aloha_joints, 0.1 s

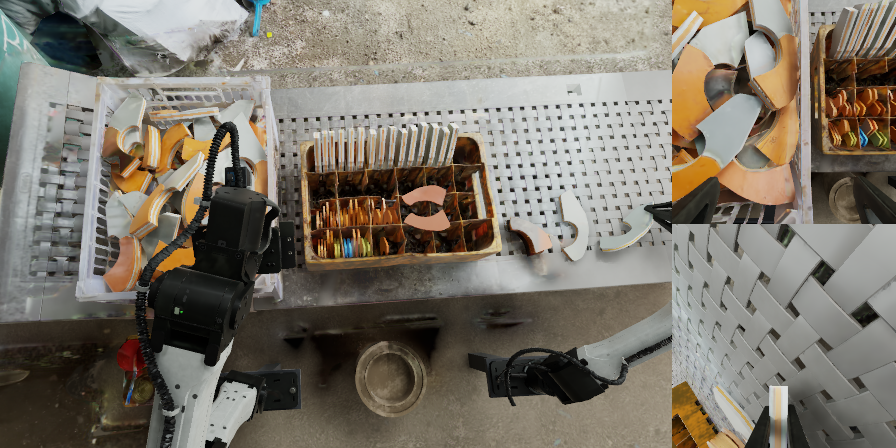R joints -54 143 123 -73 -36 -4, 354 -634 35, 45 38 -80, -64 -49 -59, 11. L joints -16 78 100 -84 -8 -14, 276 254 311, 48 1 -87, 0 -100 -1, 94. Camera 139 141 914, 24 -3 -97, -5 -100 2
[-0.283, 1.356, 1.738, -1.467, -0.142, -0.247, 1.00, -0.948, 2.501, 2.139, -1.268, -0.634, -0.063, 0.12]

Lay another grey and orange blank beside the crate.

[-0.283, 1.356, 1.738, -1.467, -0.142, -0.247, 1.00, -0.951, 2.545, 2.155, -1.317, -0.675, -0.083, 0.32]
